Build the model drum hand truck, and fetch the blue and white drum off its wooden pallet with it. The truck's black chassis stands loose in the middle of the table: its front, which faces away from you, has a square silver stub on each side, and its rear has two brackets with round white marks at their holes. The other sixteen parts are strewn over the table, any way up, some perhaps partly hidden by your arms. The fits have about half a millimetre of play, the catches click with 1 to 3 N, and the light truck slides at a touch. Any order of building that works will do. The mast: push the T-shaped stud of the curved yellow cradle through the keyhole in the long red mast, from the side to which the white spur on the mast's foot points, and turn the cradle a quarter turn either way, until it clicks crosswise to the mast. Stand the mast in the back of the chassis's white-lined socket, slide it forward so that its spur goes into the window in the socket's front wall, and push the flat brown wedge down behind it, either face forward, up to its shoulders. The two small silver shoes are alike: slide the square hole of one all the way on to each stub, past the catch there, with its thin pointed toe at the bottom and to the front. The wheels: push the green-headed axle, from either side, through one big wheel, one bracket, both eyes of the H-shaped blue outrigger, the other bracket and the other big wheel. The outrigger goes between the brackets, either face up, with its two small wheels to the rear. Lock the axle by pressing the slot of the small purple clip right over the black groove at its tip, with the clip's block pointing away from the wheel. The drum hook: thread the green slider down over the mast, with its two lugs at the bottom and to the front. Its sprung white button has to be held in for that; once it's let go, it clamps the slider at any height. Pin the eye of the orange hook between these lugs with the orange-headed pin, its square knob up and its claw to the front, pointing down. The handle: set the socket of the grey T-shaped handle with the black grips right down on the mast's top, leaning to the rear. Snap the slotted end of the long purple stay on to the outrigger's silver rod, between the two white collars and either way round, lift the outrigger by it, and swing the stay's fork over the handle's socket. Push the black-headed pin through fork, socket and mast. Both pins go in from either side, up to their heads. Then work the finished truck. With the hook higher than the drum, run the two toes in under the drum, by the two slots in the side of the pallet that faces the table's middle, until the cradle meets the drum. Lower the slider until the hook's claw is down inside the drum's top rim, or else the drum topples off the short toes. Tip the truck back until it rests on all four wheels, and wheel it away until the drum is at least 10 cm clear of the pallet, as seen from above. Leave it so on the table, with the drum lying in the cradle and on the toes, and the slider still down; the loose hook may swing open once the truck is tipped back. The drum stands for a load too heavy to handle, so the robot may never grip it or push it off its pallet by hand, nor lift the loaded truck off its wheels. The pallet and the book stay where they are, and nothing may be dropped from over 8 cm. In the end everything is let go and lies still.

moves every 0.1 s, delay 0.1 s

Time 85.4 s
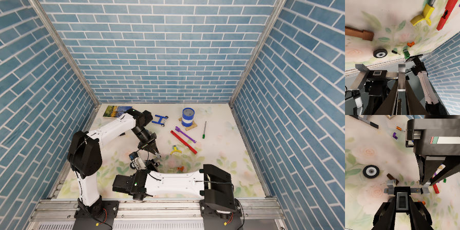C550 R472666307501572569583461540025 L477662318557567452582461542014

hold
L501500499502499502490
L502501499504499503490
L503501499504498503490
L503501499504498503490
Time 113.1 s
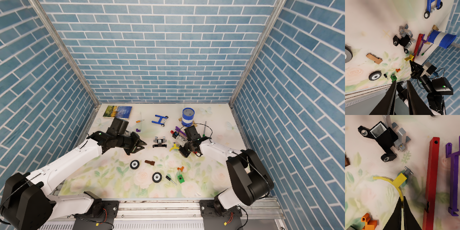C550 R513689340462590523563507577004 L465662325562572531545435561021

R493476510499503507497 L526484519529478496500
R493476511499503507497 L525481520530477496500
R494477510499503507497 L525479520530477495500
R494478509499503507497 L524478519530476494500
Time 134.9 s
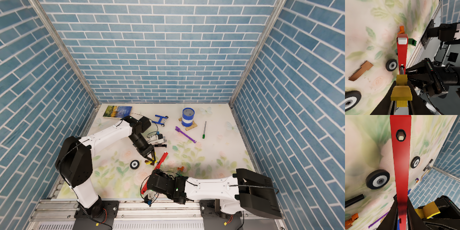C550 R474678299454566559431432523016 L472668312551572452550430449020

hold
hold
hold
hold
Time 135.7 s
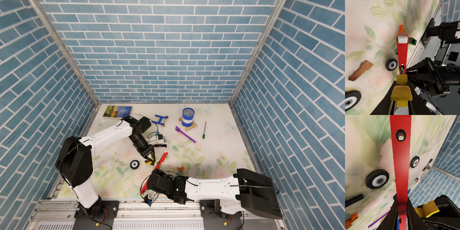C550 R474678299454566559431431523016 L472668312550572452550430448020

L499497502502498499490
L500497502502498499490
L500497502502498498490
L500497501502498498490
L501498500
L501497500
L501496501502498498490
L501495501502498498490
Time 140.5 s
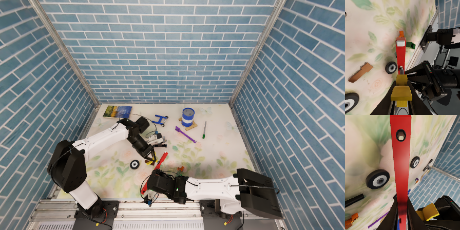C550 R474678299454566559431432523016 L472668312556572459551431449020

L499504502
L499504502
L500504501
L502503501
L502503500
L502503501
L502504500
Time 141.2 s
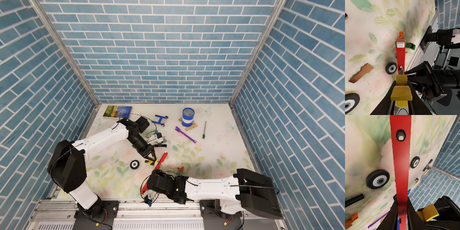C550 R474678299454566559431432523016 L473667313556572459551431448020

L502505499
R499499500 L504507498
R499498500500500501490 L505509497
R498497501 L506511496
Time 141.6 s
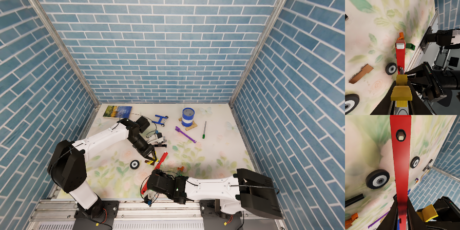C550 R474678299454567559431432523016 L473667313557572459550431448020

R498497501 L506513496
R496495501501500503490 L506514496
R494493501501500504490 L505514495
R492492501501500505490 L504514495498502502490
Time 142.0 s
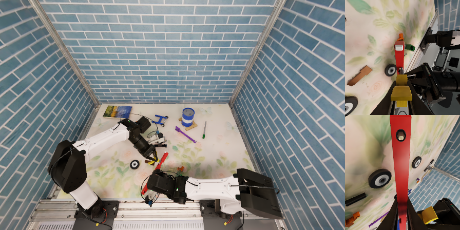C550 R475679299456568559429433524016 L475668313557572460551431449020

R491491500501499505490 L504514495498502502490
R491490501501499506490 L504514495498502502490
R491490501502500506490 L503513495498502501490
R492492501501500505490 L502512496
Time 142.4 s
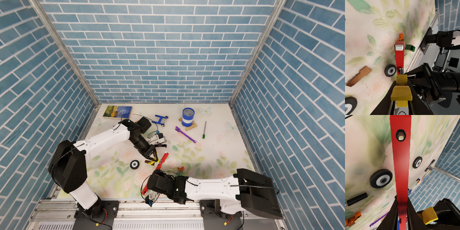C550 R475679299456568558429434524016 L475668313557572460551431449020

R493494501501500504490 L501511497
R495495502501500504490 L500510497
R496496503501501503490 L500509497
R496496503501501503490 L500509497
R496496502501500503490 L500509498
R496496502501500503490 L500509498
R496496501501500503490 L500510498
R495496501501500503490 L500510498
R495496501501500503490 L500509498
R500500500500500500490 L500500500500500500490
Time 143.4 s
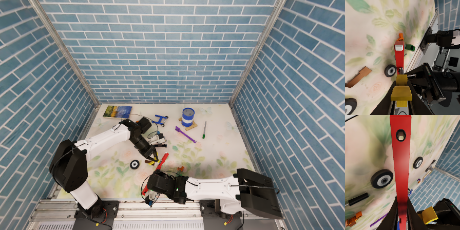C550 R476680299456569558429434525016 L475669312557571459550430449020

R500500500 L500500500
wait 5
L499499500
L498498500
L497498501
L495496502
L493494503
L492493503
L492492502
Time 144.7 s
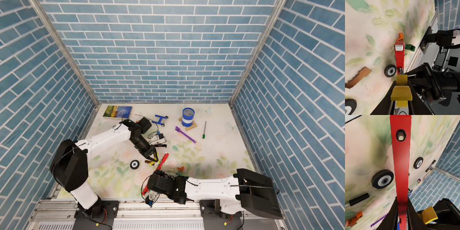C550 R475679299455569558429434525016 L474669313557571458550430449020

L493492502
R502502500 L495492501
R503502500 L496492501
R503502500 L496492501
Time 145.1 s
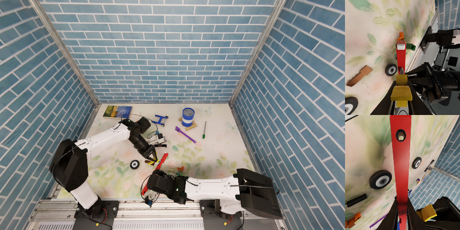C550 R475679299455568558430433524016 L474669313557571458550430449020

R503502500 L496492501
R503502500 L496492501
R503503499 L497492501
R503503499 L498493502
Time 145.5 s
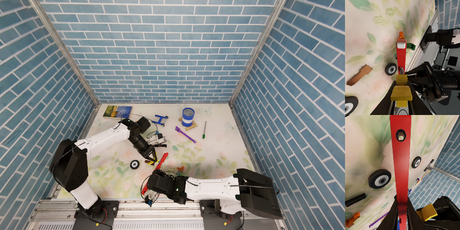C550 R475678299455567559430432523016 L473668312556571458550430449020

R503504498 L498495502
R504504498498500498490 L499496501
R503504498498500498490 L499497501
R503504498 L500497500
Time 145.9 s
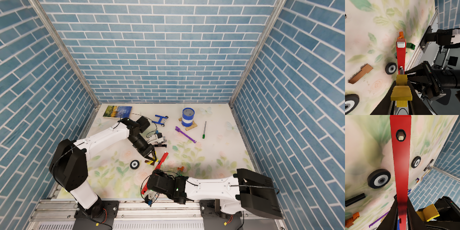C550 R475679299455567559430433524016 L473667313556571458550430449020

R502503498
R501502498
R500501498
hold
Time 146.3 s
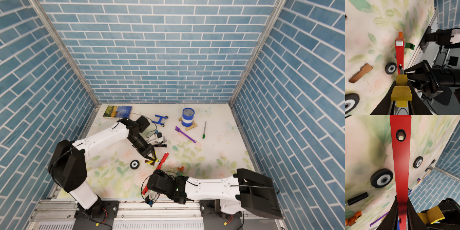C550 R476679299456569558429434524016 L473667313556571458550430448020

hold
hold
hold
L500502500499501499490
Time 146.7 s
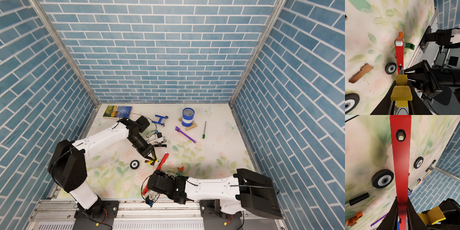C550 R476680299456569558429434525016 L473667313556571458550431448020

L500504500
L500506498497503498490
L499508497496504498490
L500509496495504498490
L501510495494504499490
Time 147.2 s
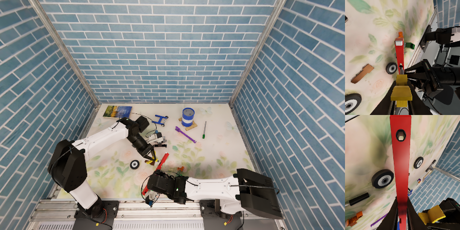C550 R476680299456569558429434525016 L472667313556571458548431446020

L503509495494503499490
L505507494494502499490
L505506495495501499490
L505506495495501499490
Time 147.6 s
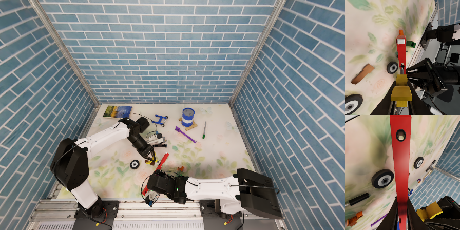C550 R476680299456569558429434525016 L472668313555571456547430446020

L506506495495501499490
L506506495495501499490
L506506495495501499490
L505506495495501499490
L505506496495500499490
L504505496495500499490
L503503497497500499490
L503501497
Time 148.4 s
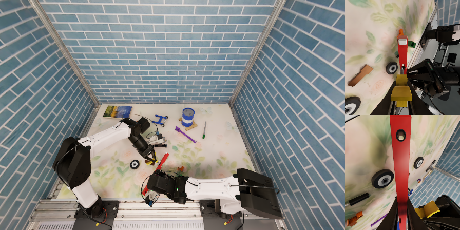C550 R476680299456569558429434525016 L473670313556569454547428448020

L502501498
hold
hold
L499502500
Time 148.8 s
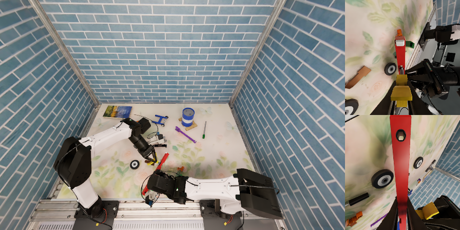C550 R476679299456569558429434525016 L473670312556568453546428448020

L499502499
L498501499
L498501499
hold
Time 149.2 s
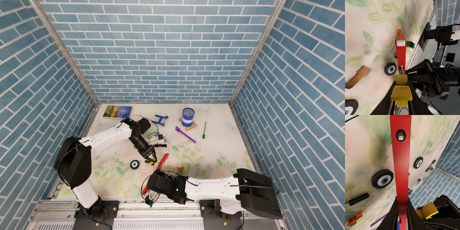C550 R476679299456569558429434525016 L473670312556568453546427449020

hold
L498500501
L497499501
L497498501
L496498500
L497498500
L497498500500501501490
L498498499
L499499499
hold
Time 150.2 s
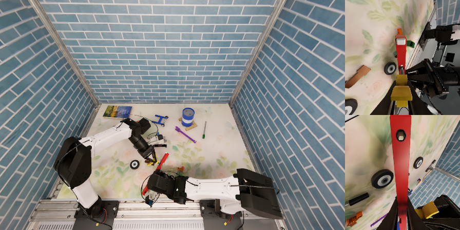C550 R476679299456569558429434525016 L473670312556568453546427449020

L500499499
L500500500
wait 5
L499499502
L498498503
L497497504501499500490
L497496504502499500490
L498496504
L498496504
L499497503
L500497503
L500498502
L501498502
L501498502
L501499503
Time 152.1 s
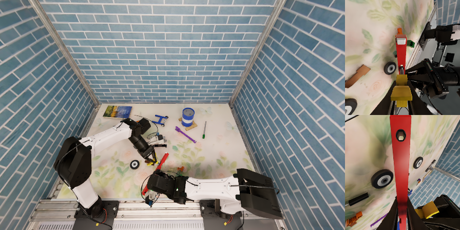C550 R476679299456569558429434525016 L473670312556568453547427450020

L501498503
L500498503
L500498503
L500498503
L500498502
L500498502
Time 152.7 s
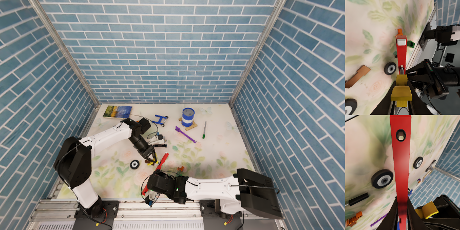C550 R476679299456569558429434525016 L473670312556568453547427450020

L500498501
L500498501
L500498500
L499498500
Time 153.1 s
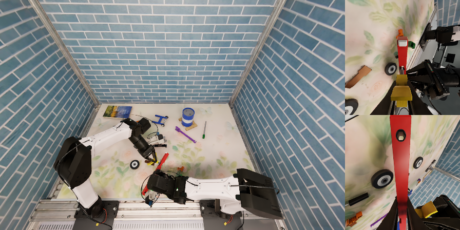C550 R476679299456569558429434525016 L473670312556569454547428449020

L500498500
hold
hold
hold
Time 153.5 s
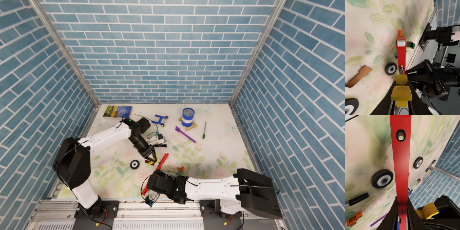C550 R476679299456569558429434525016 L473670312556569455547428449020

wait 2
R500501499
L500501500500499500490
L501501499
L501502499
L501502500
L501502500
L500503500
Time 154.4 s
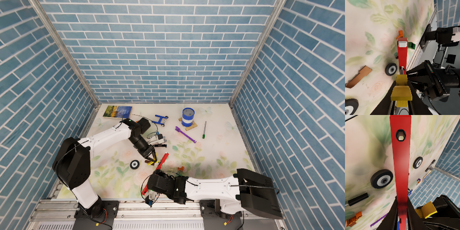C550 R476679299456569558429434525016 L473670313557569455547428449020

L500502499
L501502499
L501500498
L502500498
L503499497
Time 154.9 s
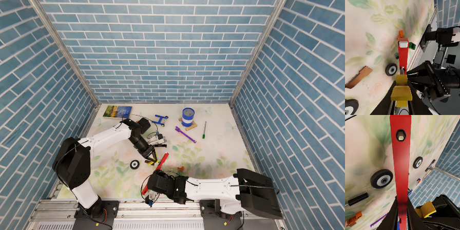C550 R476679299456569558429434525016 L473670313557569455548428449020

L503499497
L503499497
L503499497
L502500498
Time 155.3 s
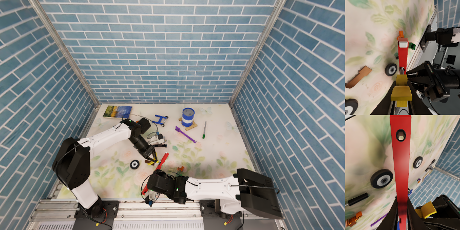C550 R476679299456569558429434525016 L474670312557569456548428449020

L501502500
L500502500
L500502500
R500501499 L502503500
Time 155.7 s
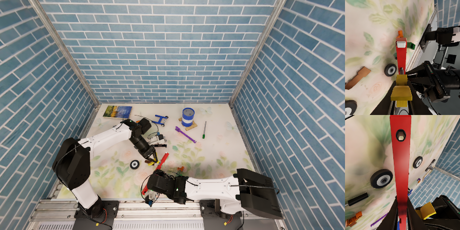C550 R476679299456568558429434525016 L474670312556569455547428449020

R499500499 L503504500
R498499500500499500490 L505505499
R498498500 L506507499
R497497500501499501490 L505507499
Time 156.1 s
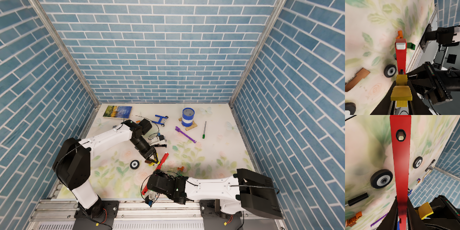C550 R476679299456568558429434525016 L476672311556570456547429448020

R497496501 L505506500
R496496501 L504505500
R496495501 L503504501
R496495501 L503504501
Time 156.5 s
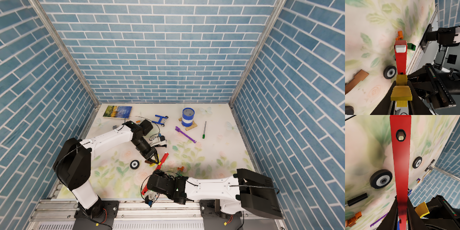C550 R475679299456568558430433525016 L476672311556570456548429448020

R496495501 L503504501
R497497501 L501503501
R498499500500499500490 L500502502
R500500500 L499502503
R501502501499500499490 L499501503
R501502501 L499501503
R501502501 L499501502
L499501502
L499501502
L499501502
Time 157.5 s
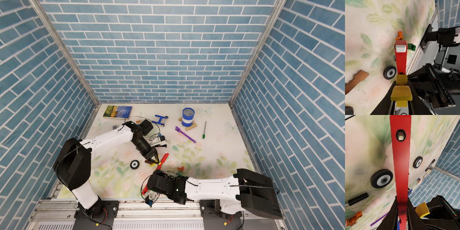C550 R476679299456568558429434525016 L476672311556570456547429448020

hold
hold
hold
hold
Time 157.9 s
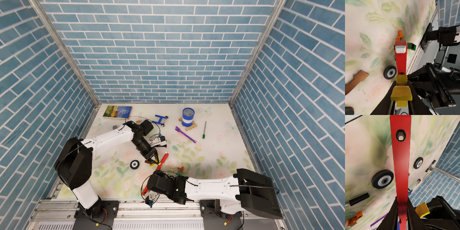C550 R476680298456569558429434524016 L476673311556570455547429448020

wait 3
L501500502500499499490
L502501501
L503502500499499499490
L503502501495494501490
L502502501490490502490
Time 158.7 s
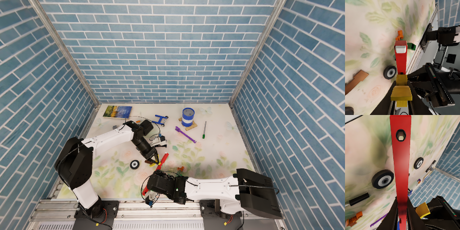C550 R476680299456569558428435524016 L476673311556569454549427451020

L502501501486486504490
L502502501483484505490
L501502500482483506490
L501502500481483506490
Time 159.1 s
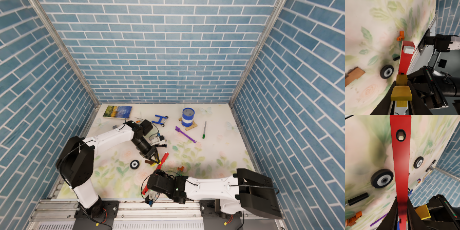C550 R476680299457569558429434525016 L477672311560565452556424467020

L500502499481482506490
L500503499480482506490
L500503498480482506490
L500503499480482507490
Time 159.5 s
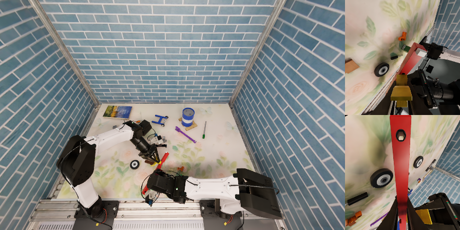C550 R476679299457569558429434525016 L477672310565559451564424493020

L500503499480482507490
L500503499480483507490
L500503499480483507490
L499504499480482507490
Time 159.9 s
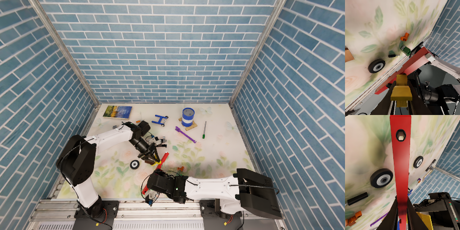C550 R476679299457569558429434525016 L477671310569554452568429518020

L499504498480482507490
L499503499481482507490
L499502499482483508490
R500498501 L499501499482483508490
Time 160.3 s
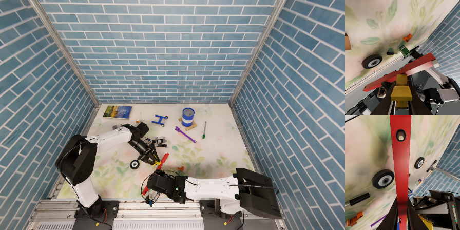C550 R476680299457570557428435525016 L478672309575547453566439543020

R499497501 L498501499483483508490
R499497501 L498501499483483509490
R499497501 L498501499483483509490
R499497501 L498501499482482509490
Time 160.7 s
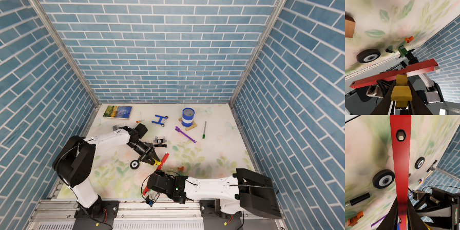C550 R476680299457570557428435525016 L478671309579544457561452563020

R500498501 L497501499482482509490
R500498501 L498501499481482509490
R500498501 L498501500483484508490
R500498501 L498500500486486507490
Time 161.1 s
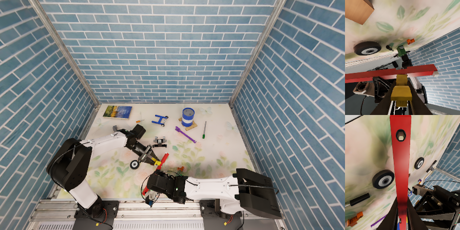C550 R476680299457570557428435525016 L478671309583541462553468579020

R500498501 L497499500491490505490
L496498501495493504490
L496499500498496503490
L497500499499497502490
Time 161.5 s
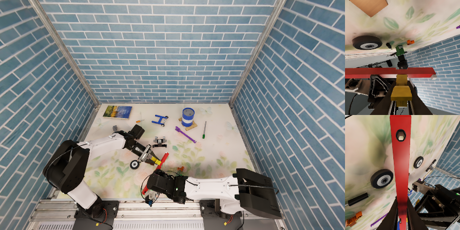C550 R476679299457569558429434525016 L478670309584541464549474583020

L497500499
L497500499
L497501499
R501501499 L497501499
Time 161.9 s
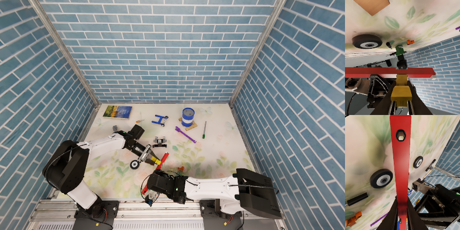C550 R475679299456568558429434525016 L478669309584540464548474584020

R502502500 L497502499
R502503500 L498502500
R502503500 L498502500
R503503500 L499502500
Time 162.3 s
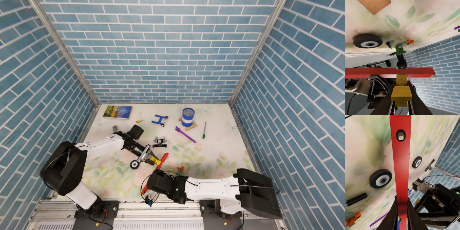C550 R475679299456568558429433524016 L478669309584541465547474584020

R503503500 L499502500
R503503500 L499502500
R502503499 L499502500
R502503499 L499502500
R502503499 L499502500
R503503500 L499502500
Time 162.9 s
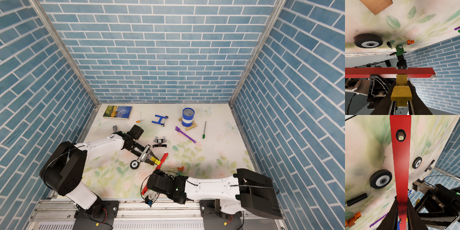C550 R475679299455569557429434524016 L478669309584541465547475584020

R503502500
R503502500
R503502500
R503502500 L500501500500500500514
R503502499
R503502499 L500501500500500500506
R498498501 L502497498499501498495
R493494502501500504490 L503496498499502497500
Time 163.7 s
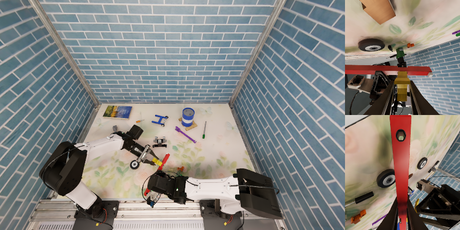C550 R478681298459571557426438525016 L477671310583544467547475585027

R493493502501500504490 L503496498499502497500
R493493502501500504490 L503496498499502498500
R493494501501500504490 L503496498
R494495501501500503490 L503496498
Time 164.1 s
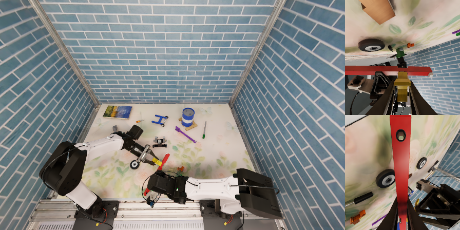C550 R477681298458570557427436525016 L477671309583544466548475584027

R496496501 L503496499
R498498501 L502498500
hold
hold
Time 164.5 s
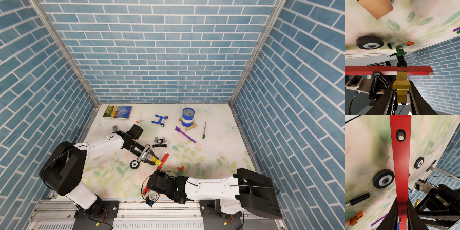C550 R476680299457569558428435525016 L477669310584542466548474584027

L499500500
L497497501
L493490502
R500499501 L489485502
